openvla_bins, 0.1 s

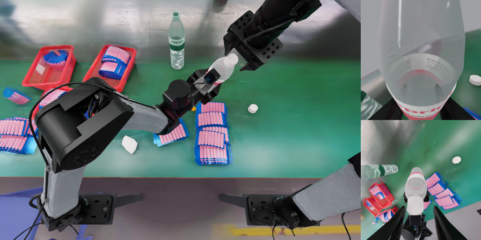R 144 -156 393, -11 14 98, 67 74 -3, 54. L 119 -151 531, 71 -65 28, 66 75 3, 56. Camera 553, -1 -41 -91

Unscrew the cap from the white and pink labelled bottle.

127 128 130 128 128 127 145 128 128 128 128 128 128 43
